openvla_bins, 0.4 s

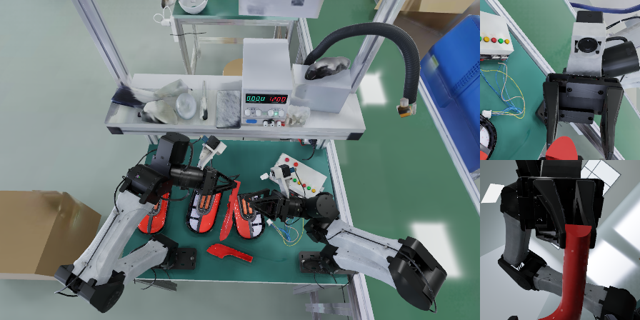R 30 114 704, -96 -15 -25, -23 -15 96, 54. L -24 65 696, 90 19 39, 36 14 -92, 18. Camera 971, 1 -50 -86

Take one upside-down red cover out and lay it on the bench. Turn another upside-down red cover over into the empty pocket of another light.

124 128 127 128 128 128 147 128 128 128 128 128 127 33
